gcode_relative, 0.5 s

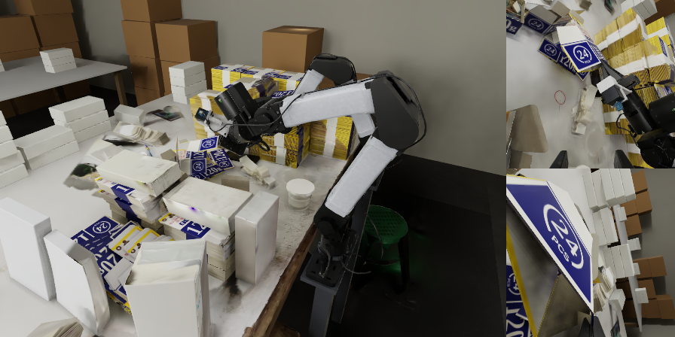R 518 -50 222, 87 43 -26, 37 -21 90, 2. L 344 144 341, 66 -58 -48, -8 -68 73, 36. Camera -103 822 715, 42 -75 -51, -87 -49 0

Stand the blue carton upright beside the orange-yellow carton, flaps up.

T1 G91 G1 X-80.6 Y-11.9 Z50.5 A8.3 B-3.3 C29.1 S0.4
T2 G91 G1 X-10.3 Y-13.3 Z-25.3 A-25.0 B7.6 C-12.8 S35.6
